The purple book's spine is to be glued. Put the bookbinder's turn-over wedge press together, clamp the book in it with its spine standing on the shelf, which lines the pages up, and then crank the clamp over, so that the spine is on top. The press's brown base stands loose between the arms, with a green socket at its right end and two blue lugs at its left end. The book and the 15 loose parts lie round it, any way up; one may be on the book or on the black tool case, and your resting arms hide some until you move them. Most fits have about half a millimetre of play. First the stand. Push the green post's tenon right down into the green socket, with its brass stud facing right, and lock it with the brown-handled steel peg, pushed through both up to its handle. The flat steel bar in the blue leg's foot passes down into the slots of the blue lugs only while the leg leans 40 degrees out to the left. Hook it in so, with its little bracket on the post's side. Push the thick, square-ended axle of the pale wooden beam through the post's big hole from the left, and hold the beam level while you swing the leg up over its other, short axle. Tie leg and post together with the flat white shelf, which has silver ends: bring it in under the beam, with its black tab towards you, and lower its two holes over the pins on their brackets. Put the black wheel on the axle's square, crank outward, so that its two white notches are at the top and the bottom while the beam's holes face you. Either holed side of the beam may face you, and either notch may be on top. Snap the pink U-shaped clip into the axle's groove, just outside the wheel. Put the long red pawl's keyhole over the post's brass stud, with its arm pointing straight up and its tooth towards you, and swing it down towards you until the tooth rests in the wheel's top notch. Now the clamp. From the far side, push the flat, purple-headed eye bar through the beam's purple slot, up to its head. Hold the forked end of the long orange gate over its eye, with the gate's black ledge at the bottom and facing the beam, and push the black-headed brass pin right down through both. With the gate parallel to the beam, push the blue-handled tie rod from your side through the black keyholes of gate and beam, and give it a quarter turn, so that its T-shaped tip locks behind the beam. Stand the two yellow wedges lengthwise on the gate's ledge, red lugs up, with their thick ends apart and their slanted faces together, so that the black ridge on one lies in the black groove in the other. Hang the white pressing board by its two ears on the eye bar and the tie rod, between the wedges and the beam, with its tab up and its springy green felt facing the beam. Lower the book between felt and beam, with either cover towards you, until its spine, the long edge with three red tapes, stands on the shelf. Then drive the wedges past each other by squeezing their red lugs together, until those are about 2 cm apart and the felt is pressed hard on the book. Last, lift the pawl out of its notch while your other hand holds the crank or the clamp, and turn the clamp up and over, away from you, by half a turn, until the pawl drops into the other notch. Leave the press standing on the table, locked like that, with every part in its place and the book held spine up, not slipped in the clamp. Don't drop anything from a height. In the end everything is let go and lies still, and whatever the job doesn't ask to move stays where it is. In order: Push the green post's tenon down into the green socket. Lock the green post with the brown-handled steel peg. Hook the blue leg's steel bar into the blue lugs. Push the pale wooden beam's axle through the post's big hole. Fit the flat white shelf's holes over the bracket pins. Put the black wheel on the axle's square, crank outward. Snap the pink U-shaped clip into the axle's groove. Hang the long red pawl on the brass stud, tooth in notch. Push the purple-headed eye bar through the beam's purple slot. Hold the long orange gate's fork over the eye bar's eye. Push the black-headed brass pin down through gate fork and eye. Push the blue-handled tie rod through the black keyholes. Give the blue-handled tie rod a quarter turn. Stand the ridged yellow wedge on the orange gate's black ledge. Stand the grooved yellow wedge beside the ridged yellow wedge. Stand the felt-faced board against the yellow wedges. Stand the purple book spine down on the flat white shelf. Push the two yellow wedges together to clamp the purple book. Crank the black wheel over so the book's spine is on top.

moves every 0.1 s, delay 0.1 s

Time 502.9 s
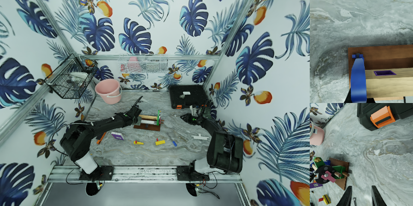C552 R555680355444561556576565505031 L461688355508586550599500484013

R509505500501498489505 L498500500
R511505500502498489500 L498500500
R511504501502497488500 L498500500
R510504500502497489500 L498500500
R507503500501498492500 L498500501
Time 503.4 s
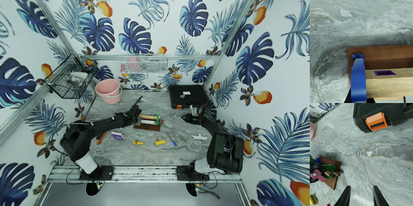C552 R558680356450566556583555510035 L461688355508586550599500484013

R504503499500499496500 L498500501
R503502499 L498500500
R502502499 L498500500
R501502499 L498500500
R501502499 L498500501
